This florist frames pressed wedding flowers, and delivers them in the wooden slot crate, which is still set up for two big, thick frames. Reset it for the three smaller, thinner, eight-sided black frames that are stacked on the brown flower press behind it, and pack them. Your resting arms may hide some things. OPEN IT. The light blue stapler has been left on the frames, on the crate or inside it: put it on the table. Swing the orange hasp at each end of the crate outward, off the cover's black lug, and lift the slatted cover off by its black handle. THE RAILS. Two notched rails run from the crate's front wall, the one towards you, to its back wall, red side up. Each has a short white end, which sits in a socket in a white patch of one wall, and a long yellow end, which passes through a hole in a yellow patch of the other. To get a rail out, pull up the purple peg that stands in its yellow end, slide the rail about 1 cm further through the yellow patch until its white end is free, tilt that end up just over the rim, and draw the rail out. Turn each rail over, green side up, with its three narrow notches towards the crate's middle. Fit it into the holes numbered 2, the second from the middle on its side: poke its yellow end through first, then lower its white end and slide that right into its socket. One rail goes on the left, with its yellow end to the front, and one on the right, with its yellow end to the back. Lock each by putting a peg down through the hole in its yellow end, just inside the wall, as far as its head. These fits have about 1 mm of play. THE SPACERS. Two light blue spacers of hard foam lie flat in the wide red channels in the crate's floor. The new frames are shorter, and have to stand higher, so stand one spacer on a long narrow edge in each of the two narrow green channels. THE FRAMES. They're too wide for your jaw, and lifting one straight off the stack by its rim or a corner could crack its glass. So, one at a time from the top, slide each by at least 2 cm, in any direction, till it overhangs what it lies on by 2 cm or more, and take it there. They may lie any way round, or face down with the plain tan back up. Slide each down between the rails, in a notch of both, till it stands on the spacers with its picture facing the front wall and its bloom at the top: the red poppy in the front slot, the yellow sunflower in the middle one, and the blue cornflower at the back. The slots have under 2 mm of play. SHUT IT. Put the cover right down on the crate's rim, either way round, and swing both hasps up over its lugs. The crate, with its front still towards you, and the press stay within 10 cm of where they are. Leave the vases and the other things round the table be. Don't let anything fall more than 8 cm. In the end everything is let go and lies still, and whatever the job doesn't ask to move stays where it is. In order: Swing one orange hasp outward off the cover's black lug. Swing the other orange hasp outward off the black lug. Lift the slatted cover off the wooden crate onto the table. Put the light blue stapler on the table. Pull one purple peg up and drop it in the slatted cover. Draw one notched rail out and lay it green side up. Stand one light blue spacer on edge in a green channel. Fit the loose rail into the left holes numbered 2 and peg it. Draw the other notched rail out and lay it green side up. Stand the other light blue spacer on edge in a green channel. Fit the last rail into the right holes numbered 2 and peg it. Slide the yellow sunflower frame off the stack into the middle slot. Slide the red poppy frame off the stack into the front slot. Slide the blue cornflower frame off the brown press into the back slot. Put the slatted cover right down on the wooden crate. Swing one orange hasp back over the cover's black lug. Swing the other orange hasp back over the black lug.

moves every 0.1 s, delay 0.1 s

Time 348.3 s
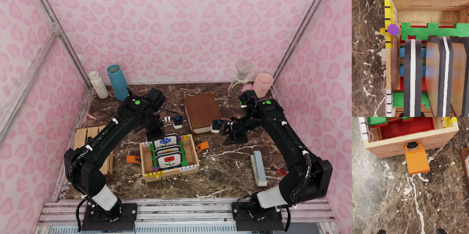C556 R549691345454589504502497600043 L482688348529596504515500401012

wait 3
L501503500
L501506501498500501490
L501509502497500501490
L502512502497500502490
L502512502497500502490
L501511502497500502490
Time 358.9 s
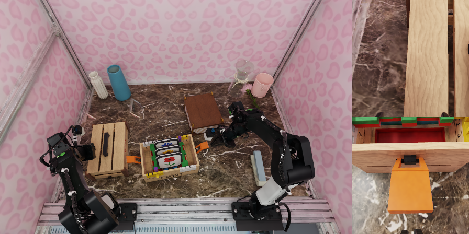C556 R540713349439579493486498599007 L399709344494581559599499511049

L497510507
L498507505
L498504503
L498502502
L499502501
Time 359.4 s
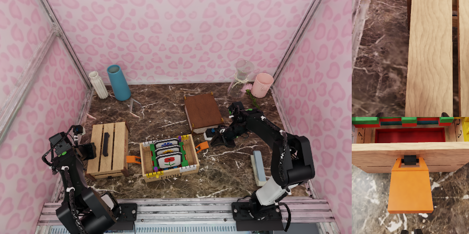C556 R540713349439579493486498599007 L399711346494580559599500511049

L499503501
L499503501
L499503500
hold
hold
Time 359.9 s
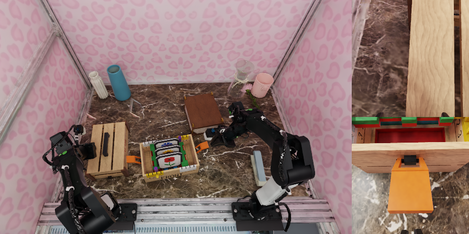C556 R540713349439579493486498599007 L398711346492581558599501511049

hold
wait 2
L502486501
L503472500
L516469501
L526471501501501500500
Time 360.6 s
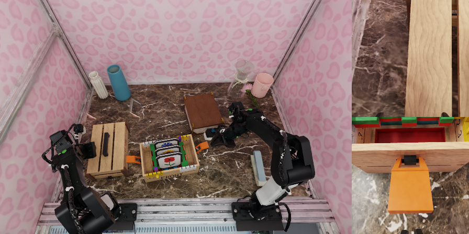C556 R540713349439579493486498599007 L399708347492581558599502511049

L529483497
L523491494498498498500
L518494495498496498500
L516495496499496499500
L513495496499497500500
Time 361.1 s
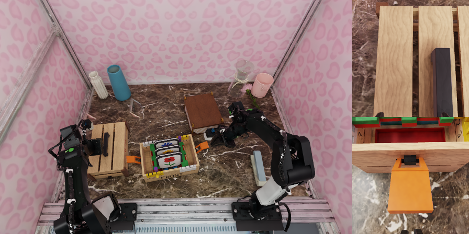C556 R540713349439579493486498599007 L410703348495581559600501507049

L510497496499496500500
L508499495499497499500
L508499495499497499500
L507499495
L509501495
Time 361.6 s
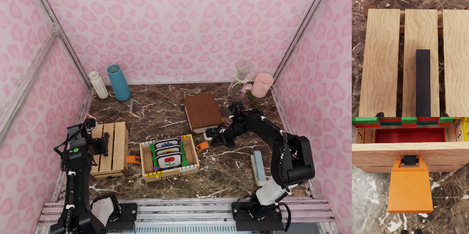C556 R540713350439579493486497599007 L415702348494580559600501508049

L506501495
L503502494
L500501494
L499501494
L500500495
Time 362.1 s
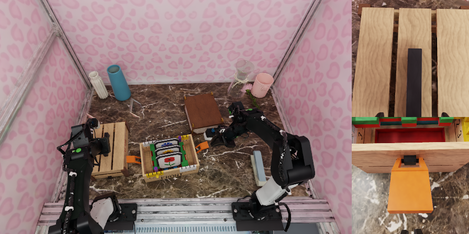C556 R540713350439579493486497599007 L416702348494580559600501509049

L500500495
L500500496
L500500497
hold
hold
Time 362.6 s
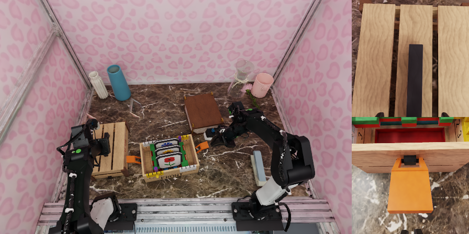C556 R540713350439579493486497599007 L416702347494581558600501509049

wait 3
L500507504
L500513507
L500516510501501500500
L500511511
L499506512503501501500
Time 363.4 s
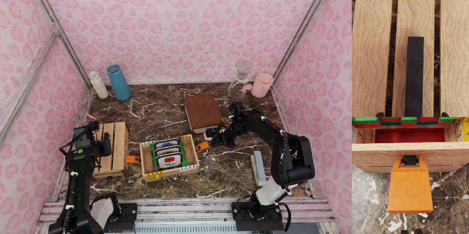C556 R540713350439579493486497599007 L417707347494583556600500510049

L500504513504501501500
L500506512503501501500
L500507511
L499507511
L499506511
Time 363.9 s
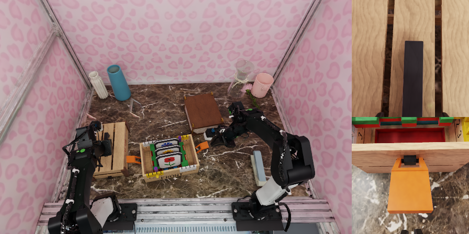C556 R540713350439579493486497599007 L417710349495582557600501509049

L499505510
L500502508
L500500507
L500499506
L500500505
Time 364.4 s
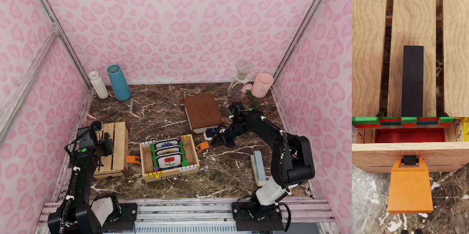C556 R540713350439579493486497599007 L417711350494582557600501509049

L500500505
L500500504
L499500503
hold
hold
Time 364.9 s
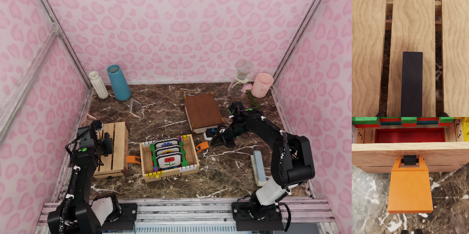C556 R540713350439579493486497599007 L417711351494581558600501509049

hold
hold
hold
L500501499500501500460
L500501499500501500460
L500500499500501500470
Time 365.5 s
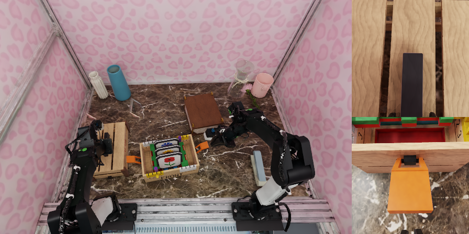C556 R540713350439579493486497599007 L416711352494581559600501509023

L501500500500501500484
L501500500500501500484
L501500500500501500484
L499477499
L498454499
L497433499
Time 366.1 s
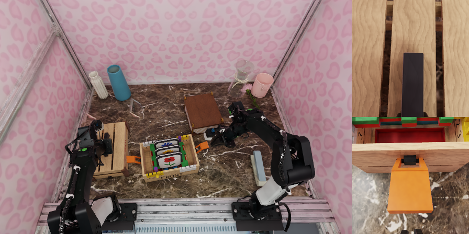C556 R540713350439579493486497599007 L417709350495583556600501508016

L496418503503500500490
L498419504504501500490
L502428500502503500490
L510443496500507499490
L516452494500511499490
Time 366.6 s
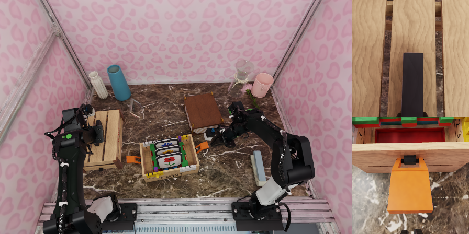C556 R540713350439579493486497599007 L415682352495581558600502506016

L524464493500517499490
L529471494502522499490
L535476495503526499490
L537476496504528499490
L538474498505529499490
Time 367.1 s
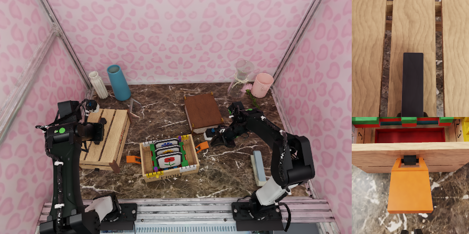C556 R540713350439579493486497599007 L424675349509584553598501482016

L538473499506529498490
L538474499506529498490
L538475497506529498490
L540475496506530498490
L542475495506530497490
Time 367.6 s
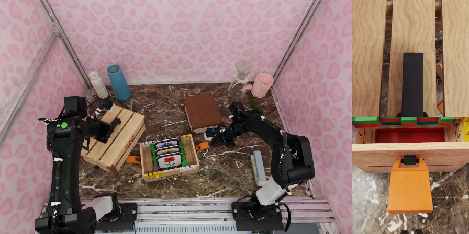C556 R540713350439579493486497599007 L435672348525584548588501452016

L547476494505529497490
L550478493505528496490
L539481494505520496490
L538482493504517495490
L541482493504517496490
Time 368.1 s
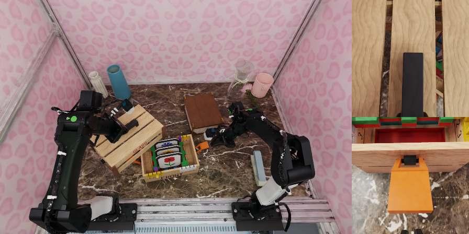C556 R540713350439579493486497599007 L451669345540584536566501425016

L544482493504517495490
L547484491503517495490
L550487485500518494490
L555489480497520494490
L543491477495516493490
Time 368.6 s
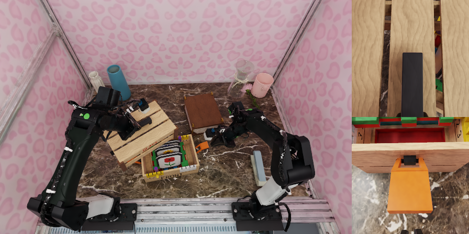C556 R540713350439579493486497599007 L466666348544582536551510414016

L544493474493517492490
L541488484498514493490
L543487492501513494490
L544492493502513494490
L540497497503511493490
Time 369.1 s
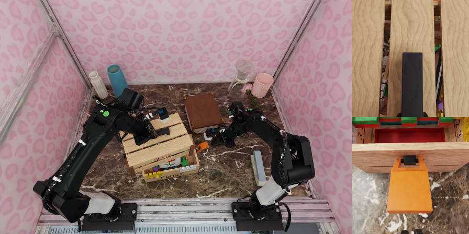C556 R540713350439579493486497599007 L480670340550585516531500405016

L529507500504506492490
L521516502504503492490
L513514503503501493490
L511503504505500492490
L512493505507500490490
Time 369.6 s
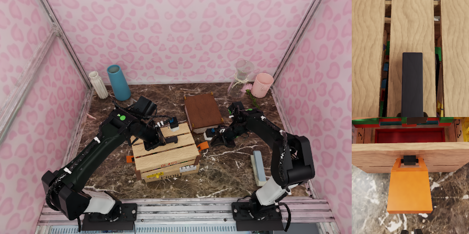C556 R540713350439579493486497599007 L486682338550586510524497403016

L511493504507500490490
L510491502506500492490
L510491502505501492490
L509492502504500493490
L508493501503500493490
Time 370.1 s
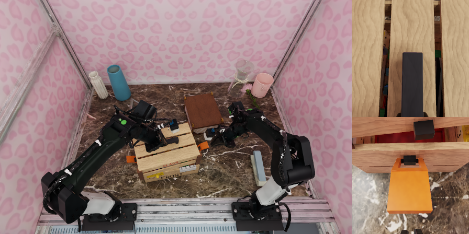C556 R540713350439579493486497599007 L487686339553584513524500403016

L507494500503500494490
L506496500502500495490
L505497500502500496490
L504496501502502497490
L503495501502504497490
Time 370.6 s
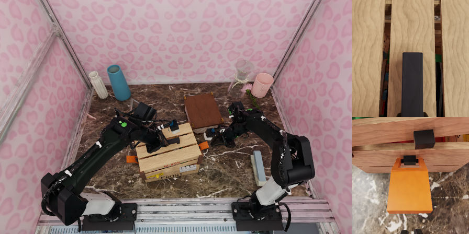C556 R540713350439579493486497599007 L488687340555582514524500403016

L502495500502507498490
L503496499501509498490
L503496499500507498490
L503496498499506498490
L502495496499504499490
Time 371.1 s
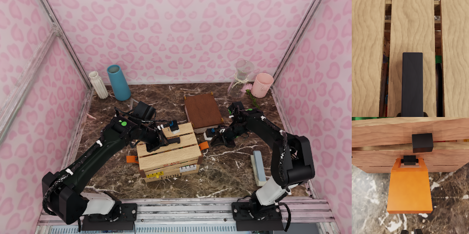C556 R540713350439579493486497599007 L488687341557581513519502402016

L502495496499503499490
L502495496499503499490
L502495496499503499490
L502495496
L501495496
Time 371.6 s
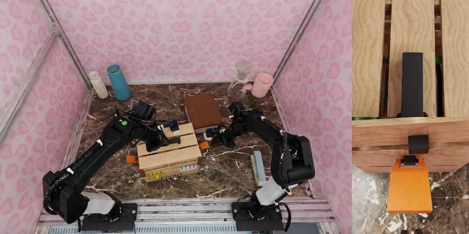C556 R540713350439579493486497599007 L489687340557581511516502401016

L501495498
L502494500
L503494501
L503495502
L503495502
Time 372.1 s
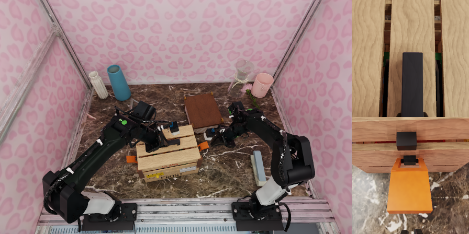C556 R540713350439579493486497599007 L488687339556582509515500401016

L503496503
L503496503
L502496503
L502496503
L502497503
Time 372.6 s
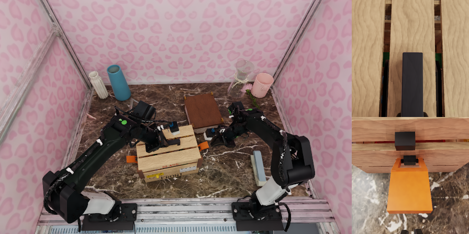C556 R540713350439579493486497599007 L488687339557582509515500401016

L502497503
L501498502
L501498501
hold
hold
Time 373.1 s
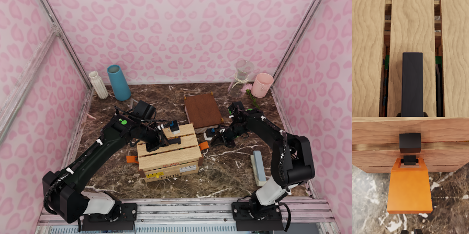C556 R540713350439579493486497599007 L489686340558581510515501401016

hold
L499500500
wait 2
L499500499500501501490
hold
L499501499
L498504499
L498505499
L498507499
L498508499
L498510499
L498511499
L498514499
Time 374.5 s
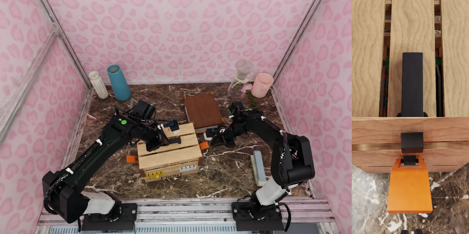C556 R540713350439579493486497599007 L489685340558581510515502401016

L498516498
L498517498
L498516498
L499513499
L499510500
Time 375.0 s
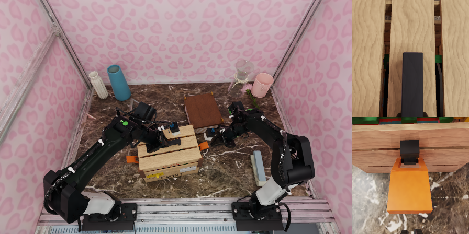C556 R540713350439579493486497599007 L489689340558581509515501401016

L499508500
L499508500
L499508500
L499508500
L499506500
L499504499
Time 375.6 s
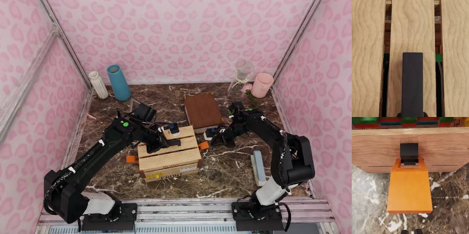C556 R540713350439579493486497599007 L489690340558581510514502401016

L499504500
L500504500
L500504500
L499504500
L499504500
L500504500
L500504499
L499504499
L499503500499501501524
L499503500499501501524
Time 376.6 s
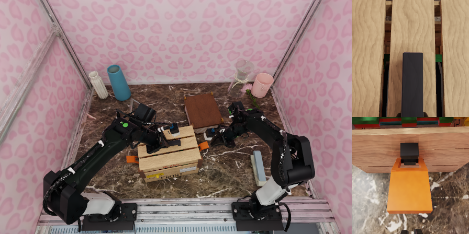C556 R540713350439579493486497599007 L489690340558581510515502401020

L499503499499501501520
L497505497497500503500
L496506496497499503500
L496505496497499503500
L494488497497499503500
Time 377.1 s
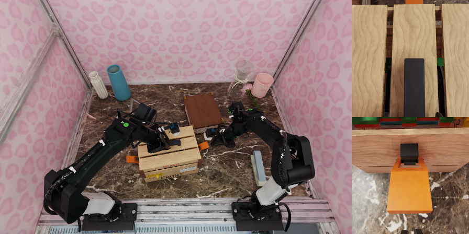C556 R540713350439579493486497599007 L490690341559580510514503401039

L493472497498499503500
L483468503499500503469
L471473507501500504469
L459494505499500505485
L456506501497502506500
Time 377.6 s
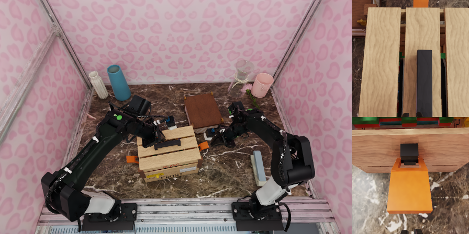C556 R540713350439579493486497599007 L484682343557581512516503401008

L457510498497504505500
L458512494497505504500
L459514491497506502500
L460514488497506502500
L461512485498506500500
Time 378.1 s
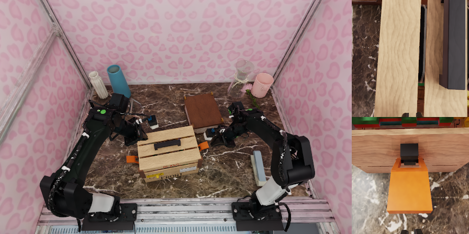C556 R540713350439579493486497599007 L463687345551585510517500402008

L463511482499506499500
L464511480499506497500
L466510476500506496500
L468510473501506494500
L470510471501505493500
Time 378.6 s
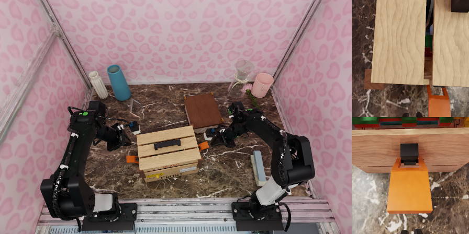C556 R540713350439579493486497599007 L446694341552585509518499402008

L475513469502505492500
L479517469504505491500
L489513473504505492500
L499515481504505494500
L507515488503505495500
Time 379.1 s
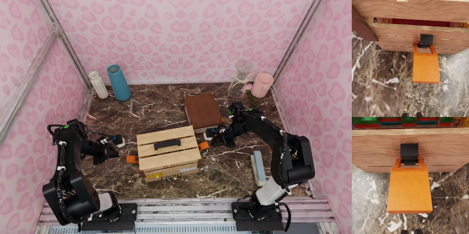C556 R540713350439579493486497599007 L435702333558581510517500402008

L508518491502503496500
L506516496503501497500
L505512499503501498500
L505509501
L505506501
